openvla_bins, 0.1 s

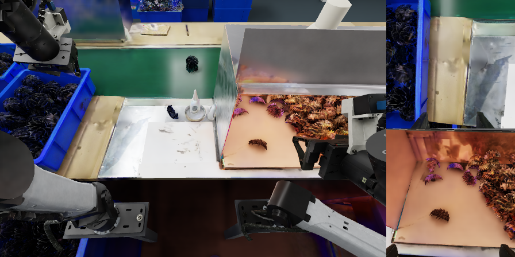R 267 25 377, -7 -38 92, 100 -3 6, 93. L -315 -141 443, -15 23 96, 99 3 15, 45. Camera 551, 1 -57 -82

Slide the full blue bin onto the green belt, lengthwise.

128 128 128 128 128 128 255 122 131 137 122 123 129 122
